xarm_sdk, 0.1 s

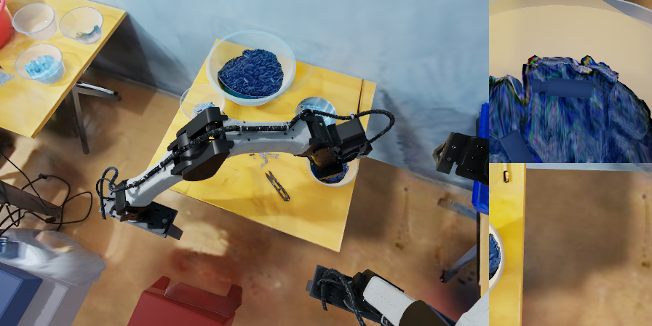R 275 -348 315, 48 3 -88, 3 -100 -1, 94. L 304 -160 43, 19 -35 -92, -86 -51 2, 8. Camera -51 -36 797, 35 13 -93, 35 -94 0
right.set_servo_cartesian([274.9, -347.6, 315.5, -179.2, -28.6, 1.5])
right.set_gripper_position(850)
left.set_servo_cartesian([304.1, -160.3, 43.4, 178.7, -23.2, -58.6])
left.set_gripper_position(71)

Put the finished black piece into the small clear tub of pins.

right.set_servo_cartesian([274.8, -347.5, 315.6, -179.2, -28.6, 1.5])
left.set_servo_cartesian([305.0, -158.1, 39.1, 179.2, -22.5, -58.3])
left.set_gripper_position(42)
